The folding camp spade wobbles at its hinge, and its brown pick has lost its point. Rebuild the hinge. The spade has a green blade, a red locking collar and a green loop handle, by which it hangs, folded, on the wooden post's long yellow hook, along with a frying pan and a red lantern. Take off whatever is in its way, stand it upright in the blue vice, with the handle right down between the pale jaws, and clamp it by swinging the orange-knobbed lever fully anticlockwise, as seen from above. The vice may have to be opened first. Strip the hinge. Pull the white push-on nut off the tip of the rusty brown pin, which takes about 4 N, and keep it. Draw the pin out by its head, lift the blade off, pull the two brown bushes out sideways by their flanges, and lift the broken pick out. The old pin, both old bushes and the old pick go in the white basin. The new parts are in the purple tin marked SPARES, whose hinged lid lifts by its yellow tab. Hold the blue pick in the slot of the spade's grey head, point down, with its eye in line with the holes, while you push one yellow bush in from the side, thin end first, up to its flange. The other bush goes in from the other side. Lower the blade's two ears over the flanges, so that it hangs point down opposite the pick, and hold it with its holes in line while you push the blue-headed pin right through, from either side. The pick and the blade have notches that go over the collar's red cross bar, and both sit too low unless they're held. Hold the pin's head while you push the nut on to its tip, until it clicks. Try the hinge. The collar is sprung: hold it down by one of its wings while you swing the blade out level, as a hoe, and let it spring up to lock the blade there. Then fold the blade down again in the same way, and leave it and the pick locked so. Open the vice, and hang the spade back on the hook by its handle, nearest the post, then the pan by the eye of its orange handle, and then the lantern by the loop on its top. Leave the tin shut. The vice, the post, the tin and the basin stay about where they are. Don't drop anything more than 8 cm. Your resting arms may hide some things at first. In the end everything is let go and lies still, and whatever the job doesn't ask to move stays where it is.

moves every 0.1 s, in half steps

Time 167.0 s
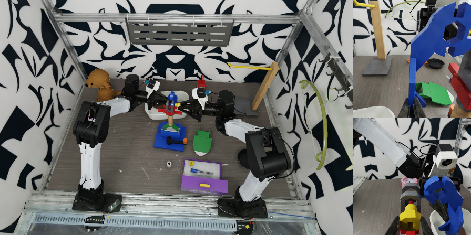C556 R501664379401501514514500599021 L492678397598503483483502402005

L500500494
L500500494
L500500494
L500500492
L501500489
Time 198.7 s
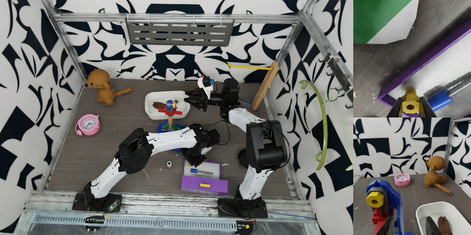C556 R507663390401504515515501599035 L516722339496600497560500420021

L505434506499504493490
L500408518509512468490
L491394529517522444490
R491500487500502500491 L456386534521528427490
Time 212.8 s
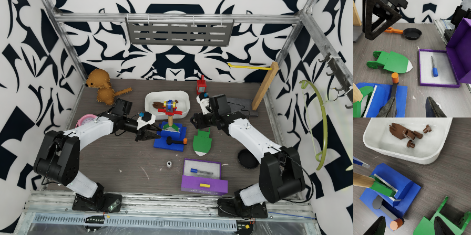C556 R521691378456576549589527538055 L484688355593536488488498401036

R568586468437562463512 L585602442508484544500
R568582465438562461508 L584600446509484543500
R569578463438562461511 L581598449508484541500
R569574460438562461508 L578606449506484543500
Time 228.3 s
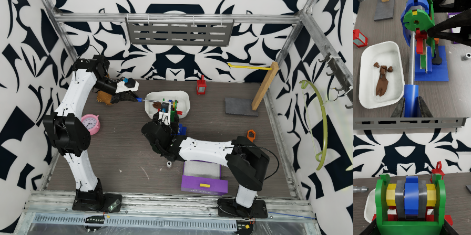C556 R491669376513517598599501487059 L457663386577564502485520403016

hold
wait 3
L504502499
L510502496
L513504496
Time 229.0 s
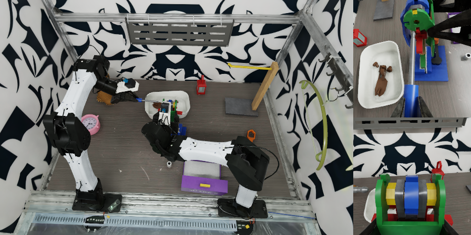C556 R491669376513517598599501487059 L457664386577564501486519403016

L516500494
R500502500 L518494490
L515490489506502500490
L509484492508502500490
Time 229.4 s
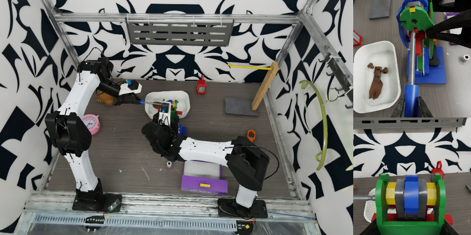C556 R491670376513518598599500487059 L460666385577564499485516402016

L505478493508500500490
L502478493508500500490
L502478493508500500490
L502478493508500500490
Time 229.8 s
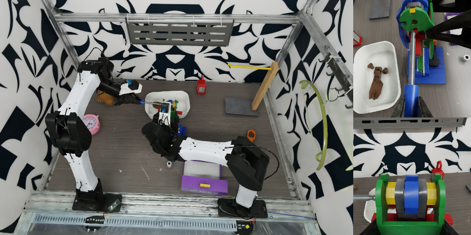C556 R491670376513518598599500487059 L460666385577564499485516402016

L502478493508500500490
L502480493508500500490
L502488496
hold
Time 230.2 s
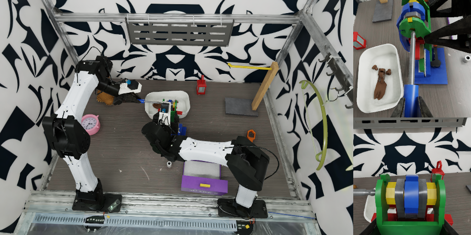C556 R491670376513518598599500487059 L460663384577564502485521403016

L500506503
L500506503
L500504503
L500504503
L500504503
L500504503
L500504503
L500504503
L500504503
L503502503
L506502503
L511500503
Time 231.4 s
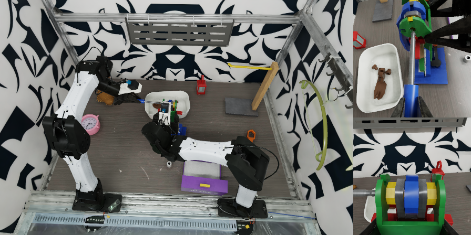C556 R491670376513518598599500487059 L460663384576565502485520403016

L515500502
L520498501
L518498500
L513500499
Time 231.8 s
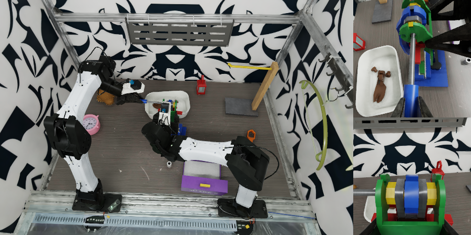C556 R491670376513518598599500487059 L463663384576565501485520403016

L507500499
hold
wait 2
L504498499
L507498499
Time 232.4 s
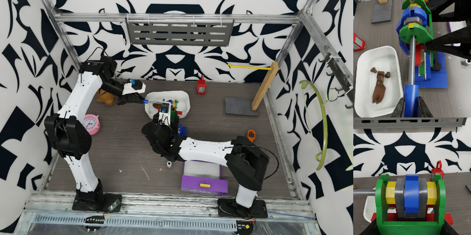C556 R491670376513518598599500487059 L464664384576565501485519403016

L511496501
L516496499
L521496500503498500490
L524496500
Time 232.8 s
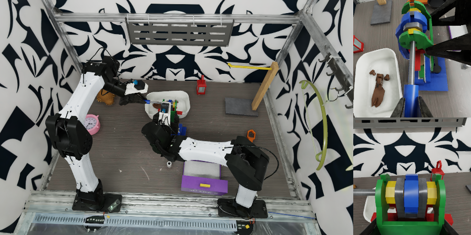C556 R491670376513518598599500487059 L467664384577564501485519403016

L528496499
L533496497
L534496496
L533496495
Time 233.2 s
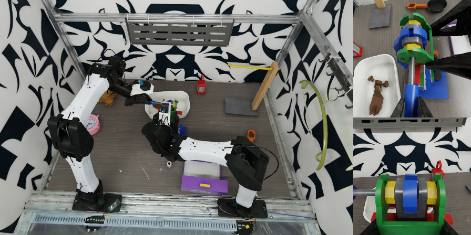C556 R491670376513518598599500487059 L473664383577564500484519403016

L520496498
L517496498
L517498498
L519498497
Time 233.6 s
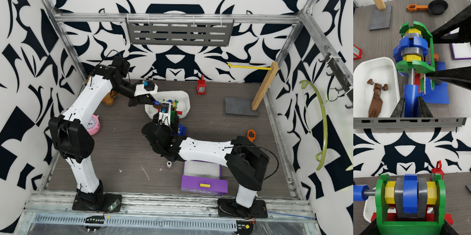C556 R491670376513518598599500487059 L476664383577564501486519403016

L514498498
L519500497
L519500497
L520500495503502500490
